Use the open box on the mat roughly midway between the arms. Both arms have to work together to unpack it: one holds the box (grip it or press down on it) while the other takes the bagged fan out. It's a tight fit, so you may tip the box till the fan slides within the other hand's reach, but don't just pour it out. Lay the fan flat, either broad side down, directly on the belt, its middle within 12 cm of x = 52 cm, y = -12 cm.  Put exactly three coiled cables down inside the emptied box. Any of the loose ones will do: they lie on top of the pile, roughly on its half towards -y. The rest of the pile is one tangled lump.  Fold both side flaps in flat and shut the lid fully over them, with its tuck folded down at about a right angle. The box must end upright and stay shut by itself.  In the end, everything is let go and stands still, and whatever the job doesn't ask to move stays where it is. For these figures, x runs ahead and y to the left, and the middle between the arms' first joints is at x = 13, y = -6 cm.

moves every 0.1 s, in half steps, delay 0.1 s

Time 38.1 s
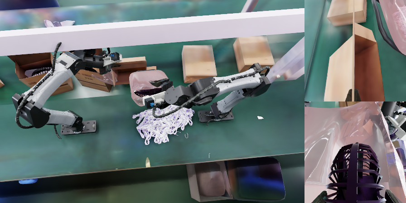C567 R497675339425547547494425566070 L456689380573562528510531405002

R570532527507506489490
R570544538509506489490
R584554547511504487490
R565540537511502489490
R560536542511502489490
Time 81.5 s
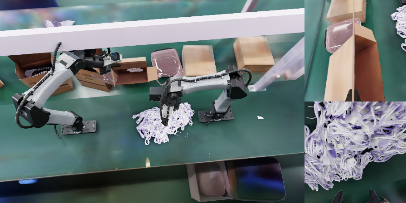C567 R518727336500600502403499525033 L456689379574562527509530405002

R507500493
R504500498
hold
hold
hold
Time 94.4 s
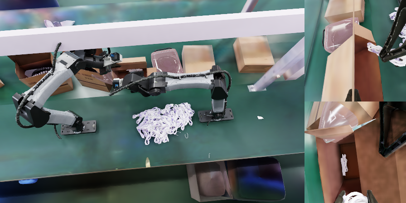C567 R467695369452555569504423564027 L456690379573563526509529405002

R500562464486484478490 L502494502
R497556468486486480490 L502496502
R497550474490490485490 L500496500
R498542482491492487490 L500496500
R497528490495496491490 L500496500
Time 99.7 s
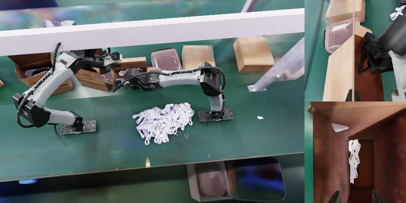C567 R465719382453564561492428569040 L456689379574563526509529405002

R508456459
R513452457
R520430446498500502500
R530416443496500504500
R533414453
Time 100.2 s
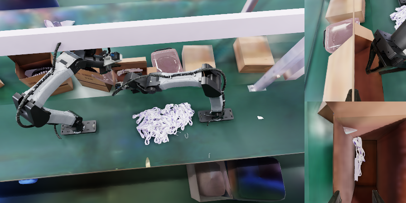C567 R466716374454566560491430570040 L456689379574563526509529405002

R555430459485500505500
R578454468474500503500
R581474472470498501500
R591492473464496500500
R593504476458494500500
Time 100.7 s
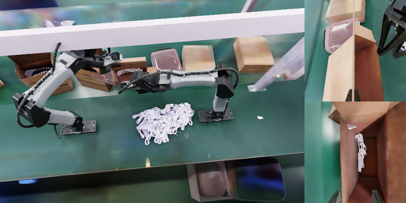C567 R476707368450570551494438578040 L456689379574563526509529405002

R583512476462492498500
R581506472460492502500
R582506466457490504500
R576508468462490502500
R578506466460490502500 L504484496498498500498
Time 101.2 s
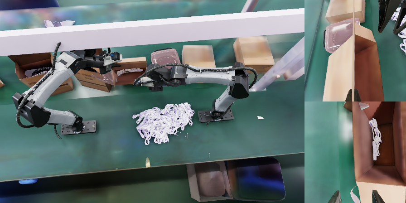C567 R492709367449579534494457590040 L456689379574563526509529405002

R580506462455488503500 L509466495496498500498
R574510464460488502500 L509462495494496499498
R580508462457486504500 L511464491490496501498
R583508458455484503500 L513476489483496504498
R574508462460484502500 L511488491481494506498
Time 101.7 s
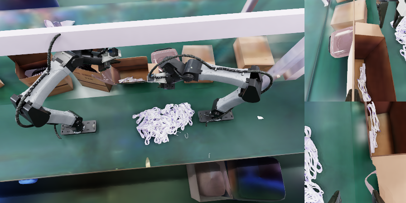C567 R506710365445582515494479597040 L457679378575560527511529405002

R570506465463482512500 L514484481477492504498
R566508465461478522500 L517480472474490503498
R557506474464476532500 L516484461470488503498
R534490479473472545500 L515494453468486503498
R508482483482470554500 L508512446469486505498
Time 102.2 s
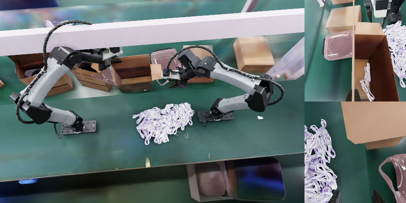C567 R520714367436577497494499600040 L461672372576561521512518402002

R495476489488470561500 L502520442473486505498
R489470493492472561500 L496514445479486504498
R486464495496474558500 L495516451484486502498
R487462491499476552500 L496520465485486505498
R487466487502480540500 L498526484487488507498
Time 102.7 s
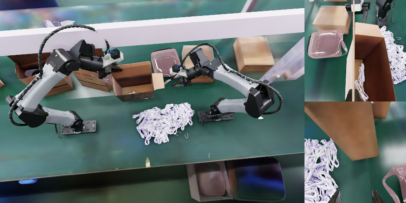C567 R521714370417555487488504599040 L462672359576563515515507401002

R490470483501482528500 L499526492489488507498
R492476481502486518500 L499524492491490505498
R496480483501488512500 L499524488491490505498
R498486484501490508500 L499518486494492503498
R500488484499492508500 L499516488494492503498
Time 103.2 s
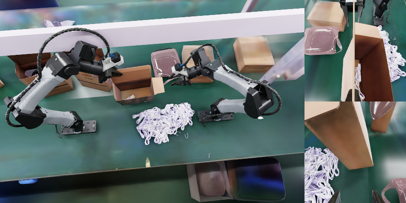C567 R520711369413547484483501599040 L462673356576564514517502401002

R501490486499494506500 L499516490494492503498
R501494490500496504500 L501518494495492506498
R501496494 L500518500497492506498
L500518504497492506498
L499518508499492506498
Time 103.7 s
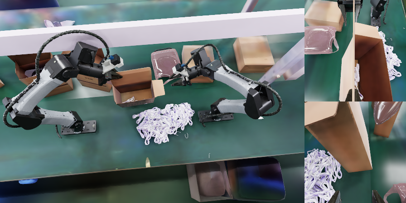C567 R519710368412544482480501598040 L462673353576564513518499402002

R502504498 L499518506499494506498
L499518506499494506498
L499518506500494504498
L499514506500496504498
L499508506
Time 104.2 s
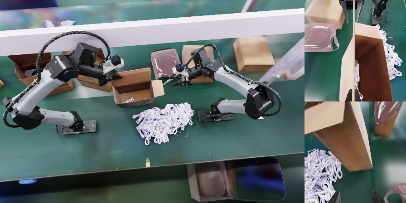C567 R520710367412544482480501598040 L462675353574566514520499402002

L502498504
L502498502
L504498502
L504498502
L504498502
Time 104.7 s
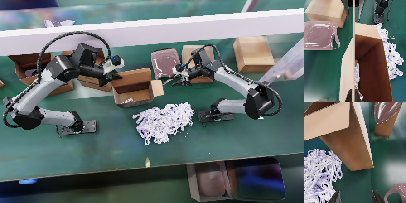C567 R520710367412544482480501598040 L462675354574566515520500402002

L502498500
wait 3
L502508500
L504516500500500496498
L504524500
L500524498
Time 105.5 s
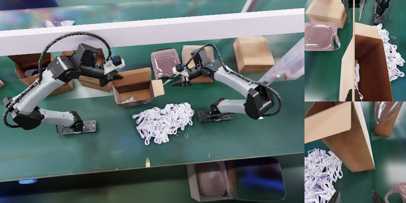C567 R520710367412544481480501598040 L462678354574566515521500402002

L500514498
L500514498
L496514516
L494516534
L495518550
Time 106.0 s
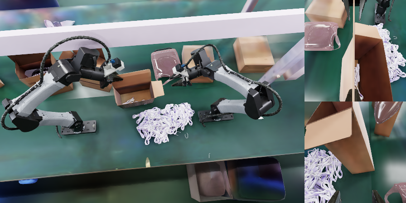C567 R520710367412544482480501598040 L461679356575564517522500402002

L496520554
L499520544496508502498
L501518532494510501498
L502514520494512499498
L503512506492512499498
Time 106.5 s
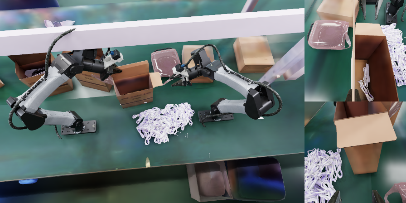C567 R520710367412545482480501598040 L459682367574564520525502403002

L502510502492510499498
L502508502492510499498
L501508506492508499498
L501508506492508499498
L501508506492508499498
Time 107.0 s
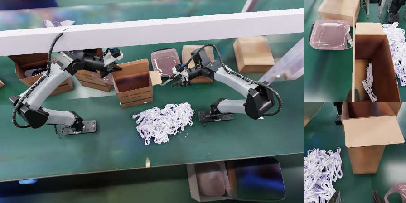C567 R520710367412545482480501598040 L459683370574564519523502403002

L501506506492508499498
L502506502494508499498
L502504496494506499498
L501504492494506499498
L501504492494506499498
